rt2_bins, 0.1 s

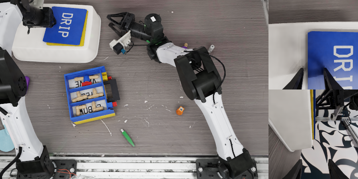R 541 92 83, 39 92 -1, -1 2 100, 48. L 536 332 93, 40 -13 -91, -10 -99 10, 40. Camera -8 -7 851, 33 1 -94, 0 -100 -2

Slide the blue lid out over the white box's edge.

0 128 128 128 129 127 128 127 128 128 128 128 128 128 146
